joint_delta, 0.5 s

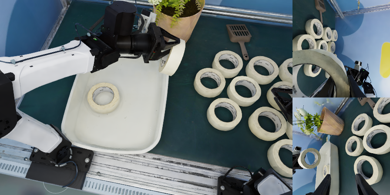R joints -39 55 42 -51 -62 3, 240 -306 215, 72 56 -42, -3 -57 -82, 39. L joints -32 83 57 5 31 -74, 327 -1 265, 42 -86 -30, 4 -31 95, 23. Camera -117 -1 746, 47 9 -88, 19 -98 0

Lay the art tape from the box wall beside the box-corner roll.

R658558458778395759501 L432557423897532311477
